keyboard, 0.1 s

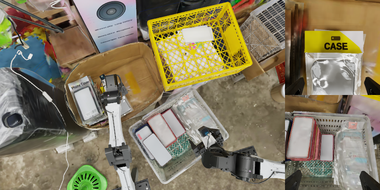R 250 907 -5, -36 75 55, 83 -1 56, 91. L -159 1093 222, -15 95 26, 85 -1 52, 94. Camera 1857, 0 98 19, 100 0 0

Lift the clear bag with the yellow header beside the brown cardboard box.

R> x1 L> f6 s1
